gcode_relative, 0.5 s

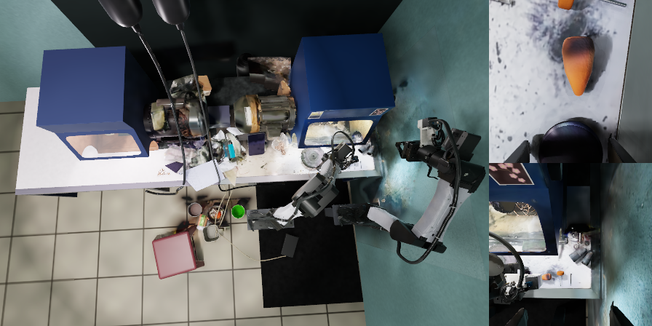R 261 -266 351, 55 1 -83, 0 -100 -1, 59. L 251 -118 15, 7 -41 -91, -99 -12 -2, 57. Camera 74 336 1190, 18 -1 -98, -6 -100 0

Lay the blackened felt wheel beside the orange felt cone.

T1 G91 G1 X0.0 Y0.0 Z0.0 A0.0 B0.0 C0.0 S60.1
T2 G91 G1 X3.9 Y-4.6 Z36.6 A-3.7 B-3.5 C-0.2 S56.1
